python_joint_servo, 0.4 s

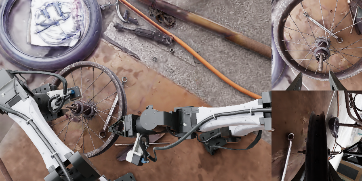R joints 63 73 34 9 -2 -92, 169 113 142, 36 79 -50, 19 46 87, 31. L joints 12 102 97 -93 26 116, 307 219 190, -2 -45 -89, -98 19 -7, 45. Camera 28 116 1231, 20 -10 -97, -46 -89 0
right.servo_j([1.096, 1.282, 0.594, 0.159, -0.033, -1.611])
right.gripper.move(0.031)
left.servo_j([0.207, 1.788, 1.699, -1.617, 0.460, 2.019])
left.gripper.move(0.045)

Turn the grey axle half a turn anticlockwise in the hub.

right.servo_j([1.095, 1.282, 0.605, 0.155, -0.041, -1.610])
right.gripper.move(0.000)
left.servo_j([0.169, 1.859, 1.656, -1.609, 0.438, 2.020])
left.gripper.move(0.032)
